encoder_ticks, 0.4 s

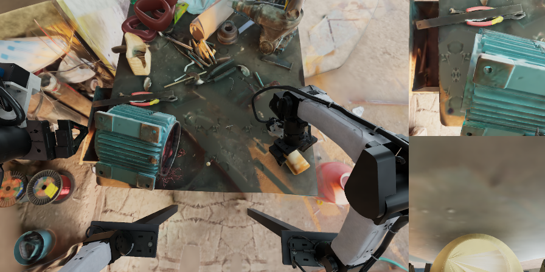R joints 18 130 94 -84 8 -13, 294 -238 29, -43 -28 -86, 55 -84 0, 92. L joints 13 77 98 -84 7 11, 276 351 319, 48 -2 -88, -1 -100 2, 92. Camera 175 47 669, 27 3 -96, 4 -100 -2
2253,3526,3114,1094,2141,1901,92,2190,2924,3165,1094,2133,2176,92

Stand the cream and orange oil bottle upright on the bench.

2253,3526,3114,1094,2142,1901,50,2190,2924,3165,1094,2133,2176,92
